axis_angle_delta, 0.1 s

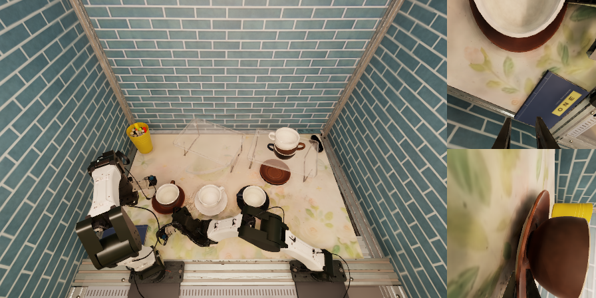R 242 268 25, 70 58 -42, 31 27 91, 12. L 229 414 147, 2 0 -100, -88 -48 -2, 26. Camera -132 57 892, 65 -1 -76, -1 -100 0

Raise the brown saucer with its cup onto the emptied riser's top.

right position: 0.5 0.8 2.9; rotation: 0.97 -0.25 0.01 4.0; gripper: 0.4
left position: 0.0 0.0 0.0; gripper: 2.6
